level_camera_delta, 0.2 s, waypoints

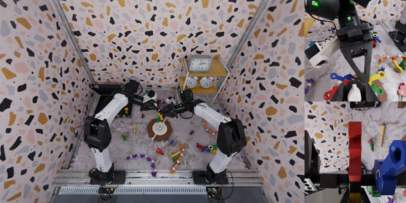R 78 671 453, -92 38 -10, 38 92 -2, 11. L 36 621 473, 92 39 -9, -12 6 -99, 28. Camera 879, 2 77 64, 100 -2 0

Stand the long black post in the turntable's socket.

R500500500500500500515 L500500500500500500472
